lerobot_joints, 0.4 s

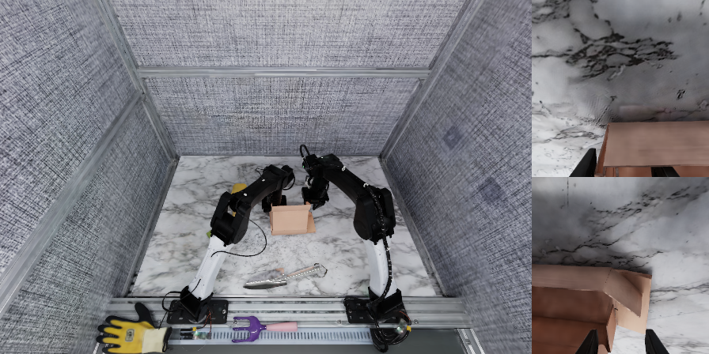R joints 23 128 113 -79 -10 20, 373 -115 74, -13 13 -98, 3 -99 -14, 35. L joints -35 138 121 -76 1 -36, 368 39 34, -5 1 -100, 0 -100 -1, 40. Camera -124 72 881, 64 0 -77, 0 -100 0
{"right_j1.pos": 22.5, "right_j2.pos": 128.0, "right_j3.pos": 113.0, "right_j4.pos": -78.7, "right_j5.pos": -10.1, "right_j6.pos": 19.7, "right_grip.pos": 38, "left_j1.pos": -35.1, "left_j2.pos": 138.0, "left_j3.pos": 120.7, "left_j4.pos": -75.9, "left_j5.pos": 1.3, "left_j6.pos": -35.7, "left_grip.pos": 43}

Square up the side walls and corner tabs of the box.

{"right_j1.pos": 22.4, "right_j2.pos": 127.8, "right_j3.pos": 112.0, "right_j4.pos": -79.0, "right_j5.pos": -9.9, "right_j6.pos": 19.4, "right_grip.pos": 38, "left_j1.pos": -35.5, "left_j2.pos": 140.8, "left_j3.pos": 119.3, "left_j4.pos": -73.1, "left_j5.pos": 0.5, "left_j6.pos": -36.1, "left_grip.pos": 43}
